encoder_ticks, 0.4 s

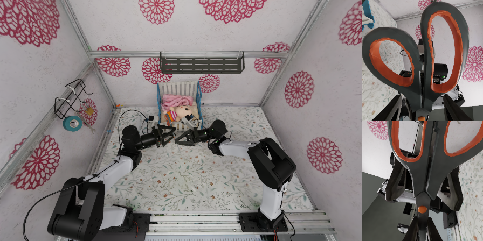R joints 33 114 63 66 -72 87, 288 74 243, -28 96 8, 28 15 -95, 13. L joints -10 81 37 42 58 -80, 325 96 256, 36 -93 -2, -15 -8 99, 59. Camera -57 52 804, 64 1 -77, 0 -100 -1
2420,3351,2770,2794,1225,3036,13,1934,2971,2470,2529,2710,1140,59

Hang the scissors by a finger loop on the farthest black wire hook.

2420,3351,2770,2793,1225,3035,0,1934,2972,2470,2529,2710,1140,0
